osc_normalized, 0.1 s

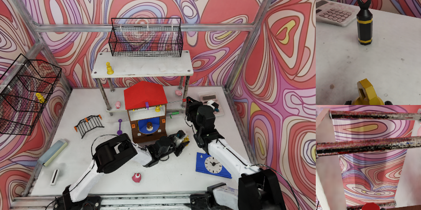R 399 -212 263, 97 18 -13, -13 -3 -99, 14. L 295 -212 41, 50 -82 -26, -85 -52 0, 28. Camera -123 -58 873, 63 -1 -78, -2 -100 -1

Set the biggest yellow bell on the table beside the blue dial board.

[0.000, 0.000, 0.000, 0.000, 0.000, 0.000, 0.74, 0.001, 0.003, 0.000, 0.000, 0.000, 0.000, 1.00]
